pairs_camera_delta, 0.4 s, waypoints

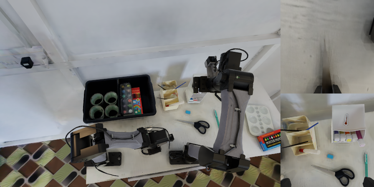R 291 -36 689, 0 1 100, 100 1 0, 92. L 89 294 846, 32 42 85, 25 82 -51, 14. Camera 900, -2 -49 -87

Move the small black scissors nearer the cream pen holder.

R: position x=+0 y=+0 z=+0 | L: position x=+6 y=-9 z=+0 rotation rx=+2.4 ry=+0.4 rz=-1.9 grip=-14
